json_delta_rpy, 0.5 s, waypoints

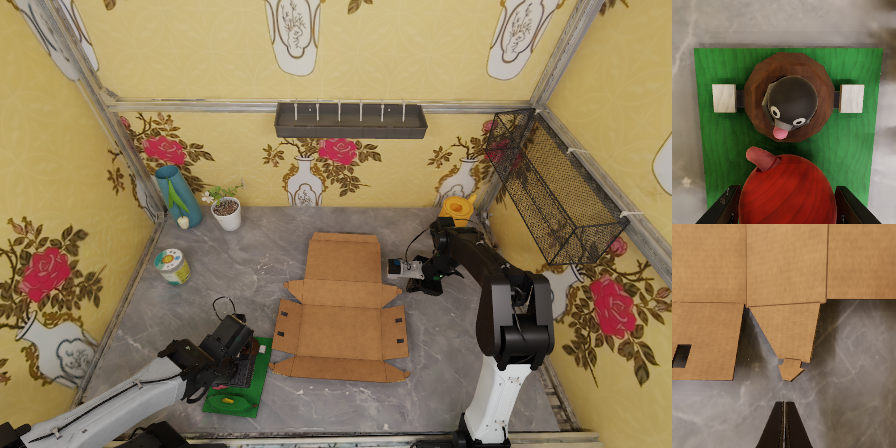R 382 -243 64, 3 37 -93, 100 -6 1, 0. L 182 205 40, 29 -4 -96, -13 -99 0, 57. Camera -68 -16 845, 66 -2 -75, -2 -100 1

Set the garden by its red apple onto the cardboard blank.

{"right": {"position": {"x": 0.0, "y": -0.2, "z": -0.1}, "rotation": {"roll": -0.1, "pitch": 0.0, "yaw": 0.0}}, "left": {"position": {"x": -8.9, "y": 12.2, "z": 13.7}, "rotation": {"roll": 0.8, "pitch": 2.0, "yaw": -0.5}, "grip": 0.46}}
